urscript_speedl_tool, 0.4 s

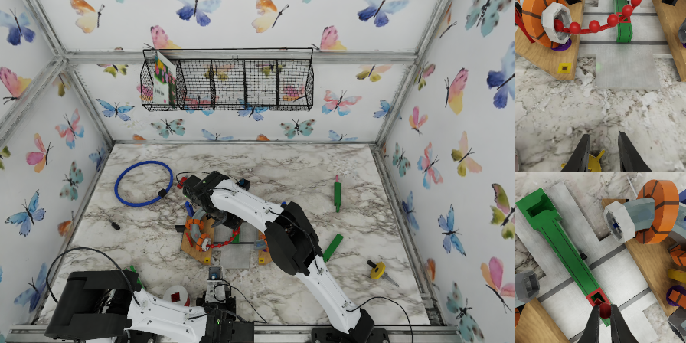R -64 802 451, 28 93 25, 84 -11 -53, 13. L -104 844 251, 0 62 78, 100 -1 0, 29. Camera 883, 0 78 63, 100 0 0

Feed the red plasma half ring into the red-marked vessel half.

speedl(in_tool([0.055, -0.018, -0.016, 0.10, 0.14, 0.15]), a=5) # right
rq_move(228) # right
speedl(in_tool([0.000, 0.000, 0.000, 0.00, 0.00, 0.00]), a=5) # left
rq_move(177) # left
